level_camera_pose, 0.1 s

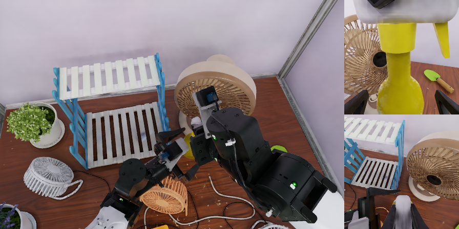R 67 484 250, -33 60 73, 91 0 41, 18. L 61 589 249, 81 -1 59, 59 12 -80, 92. Camera 807, 1 86 50, 100 -1 0
R517621312467560573591500541018 L515647312581499559559512420092

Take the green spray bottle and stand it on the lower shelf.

R517620312467559573591500541000 L516648314580500559559510420093
